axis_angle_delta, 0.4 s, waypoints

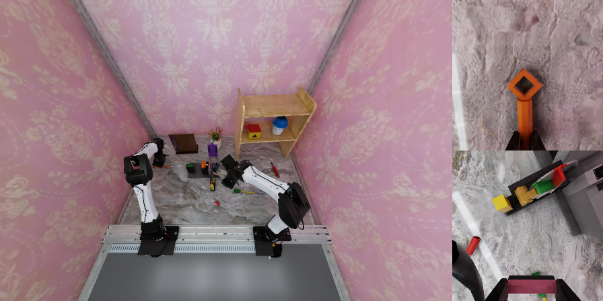R 254 -57 129, 19 31 -93, 90 -43 4, 43. L 434 433 15, -1 25 -97, 100 1 0, 11. Camera -111 -54 898, 62 0 -79, 0 -100 0

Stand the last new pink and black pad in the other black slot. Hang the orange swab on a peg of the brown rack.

right position: 11.8 6.3 2.4; rotation: 0.01 -0.11 0.99 23.2; gripper: 3.8
left position: 0.0 0.0 0.0; rotation: -0.19 0.98 0.03 0.1; gripper: 0.2
